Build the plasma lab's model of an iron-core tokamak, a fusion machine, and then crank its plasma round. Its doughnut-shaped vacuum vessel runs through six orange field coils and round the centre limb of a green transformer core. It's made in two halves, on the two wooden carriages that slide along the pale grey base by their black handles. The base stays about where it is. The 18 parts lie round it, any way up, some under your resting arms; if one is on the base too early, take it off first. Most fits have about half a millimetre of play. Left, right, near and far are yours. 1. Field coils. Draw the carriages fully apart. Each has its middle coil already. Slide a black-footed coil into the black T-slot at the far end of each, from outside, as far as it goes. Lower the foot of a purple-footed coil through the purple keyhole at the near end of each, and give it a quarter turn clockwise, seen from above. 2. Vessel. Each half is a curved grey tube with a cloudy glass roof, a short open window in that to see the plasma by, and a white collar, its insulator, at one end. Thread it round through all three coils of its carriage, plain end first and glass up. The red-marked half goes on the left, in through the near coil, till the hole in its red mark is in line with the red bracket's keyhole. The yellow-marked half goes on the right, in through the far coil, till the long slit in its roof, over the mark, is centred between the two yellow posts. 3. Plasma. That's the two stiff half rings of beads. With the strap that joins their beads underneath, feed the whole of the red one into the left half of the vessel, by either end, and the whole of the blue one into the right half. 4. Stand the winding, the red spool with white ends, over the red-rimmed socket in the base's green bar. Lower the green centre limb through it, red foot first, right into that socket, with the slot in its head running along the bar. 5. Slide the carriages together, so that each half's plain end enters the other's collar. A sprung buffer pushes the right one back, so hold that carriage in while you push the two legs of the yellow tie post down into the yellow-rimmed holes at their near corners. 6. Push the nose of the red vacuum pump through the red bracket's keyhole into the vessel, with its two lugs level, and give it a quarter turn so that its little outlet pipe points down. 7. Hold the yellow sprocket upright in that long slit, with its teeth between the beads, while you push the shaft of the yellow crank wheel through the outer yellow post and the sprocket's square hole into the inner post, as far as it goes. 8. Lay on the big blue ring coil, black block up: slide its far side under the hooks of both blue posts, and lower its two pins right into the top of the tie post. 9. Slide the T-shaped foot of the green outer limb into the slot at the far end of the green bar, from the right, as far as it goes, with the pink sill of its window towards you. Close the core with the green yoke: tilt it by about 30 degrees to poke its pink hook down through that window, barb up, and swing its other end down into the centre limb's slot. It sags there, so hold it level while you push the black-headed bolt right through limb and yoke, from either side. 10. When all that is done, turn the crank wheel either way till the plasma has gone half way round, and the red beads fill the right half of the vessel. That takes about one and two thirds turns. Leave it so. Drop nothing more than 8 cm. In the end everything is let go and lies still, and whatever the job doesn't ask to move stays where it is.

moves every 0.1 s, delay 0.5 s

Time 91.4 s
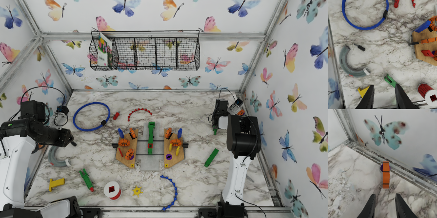C551 R604708408572548551557502418032 L401666344506591541599500484033

R507503503
R511506506
R513507508499500501500
R511507509
R505505508499498501500
R502506506498497502500
R501506507498496502500
